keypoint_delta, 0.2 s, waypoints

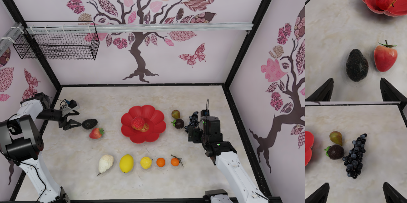R 224 746 437, 0 68 73, 100 0 1, 87. L -399 791 533, 67 69 28, 39 0 -92, 73. Camera 889, 0 77 64, 100 0 0

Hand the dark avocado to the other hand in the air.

R500501499496500501505499501 L499499500503495504506496496
